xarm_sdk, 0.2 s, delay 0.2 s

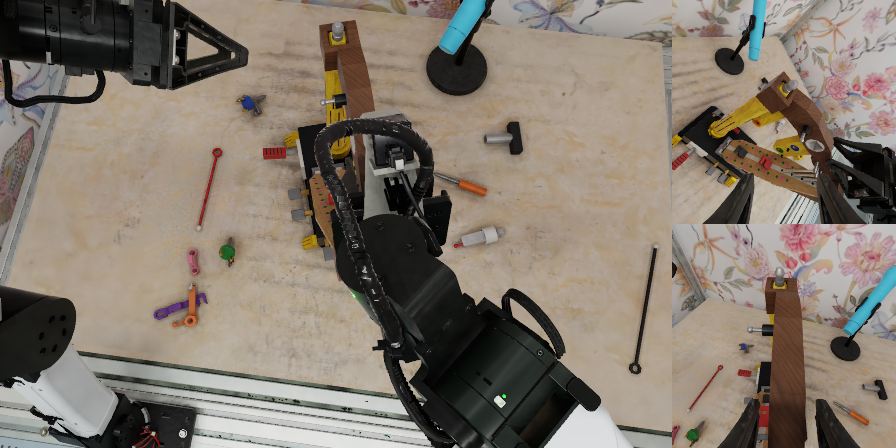R 334 -10 335, 87 27 -41, 30 -95 2, 40. L 407 139 387, 28 -82 -50, -49 -57 66, 44. Camera 159 1 764, 25 4 -97, 13 -99 -1
right.set_servo_cartesian([334.1, -9.9, 334.6, 177.8, -65.8, 19.5])
right.set_gripper_position(367)
left.set_servo_cartesian([406.6, 139.2, 387.4, 126.9, -34.0, -3.8])
left.set_gripper_position(412)

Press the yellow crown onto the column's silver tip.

right.set_servo_cartesian([335.7, -7.4, 338.6, 179.2, -66.5, 18.4])
right.set_gripper_position(374)
left.set_servo_cartesian([406.3, 139.2, 387.3, 126.8, -33.9, -3.8])
left.set_gripper_position(408)
